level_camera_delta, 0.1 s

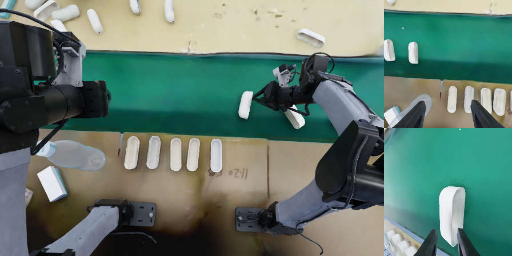R 234 653 288, -54 80 27, 78 59 -20, 27. L -217 405 184, -2 88 48, 100 1 2, 59. Camera 702, 0 96 27, 100 0 0

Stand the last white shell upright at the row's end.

R482527499498500500501 L500500500500500500501
